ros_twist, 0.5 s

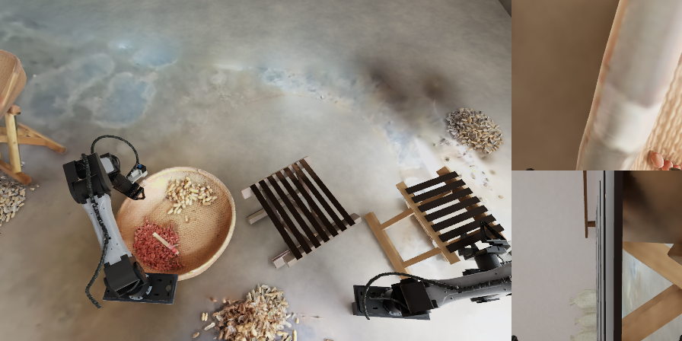R 229 -675 339, 100 5 -2, -2 0 -100, 90. L 404 584 89, 5 -16 -99, -44 -89 12, 75. Camera -98 31 1202, 51 2 -86, 5 -100 1

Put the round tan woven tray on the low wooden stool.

right_twist: {linear: {x: -0.076, y: -0.049, z: 0.021}, angular: {x: -0.06, y: 0.02, z: -0.23}}
right_gripper: {position: 0.090}
left_twist: {linear: {x: 0.000, y: 0.000, z: 0.000}, angular: {x: 0.00, y: 0.00, z: 0.00}}
left_gripper: {position: 0.075}
